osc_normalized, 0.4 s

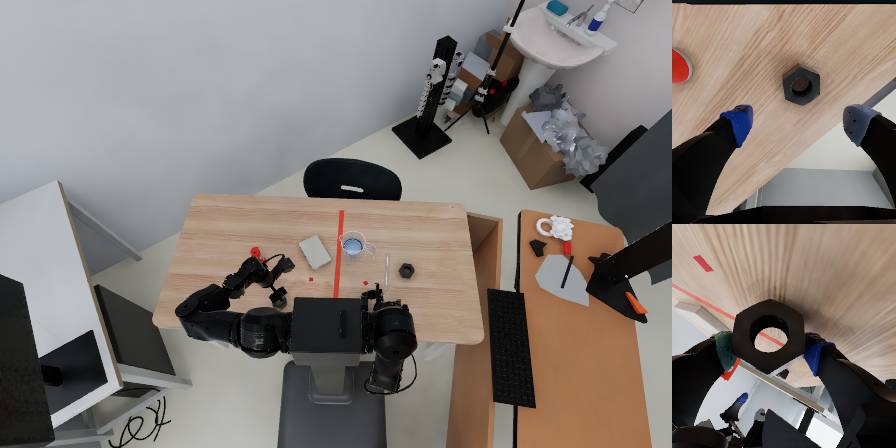R 187 -113 36, 40 55 -73, -88 -1 -48, 51. L 216 203 122, 2 -13 -99, -78 -62 6, 76. Camera -163 -38 1292, 47 3 -88, 2 -100 -2

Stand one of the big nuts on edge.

[0.004, 0.000, 0.002, -0.004, -0.005, -0.007, 0.78, 0.000, 0.000, 0.000, 0.000, 0.000, 0.000, -0.61]
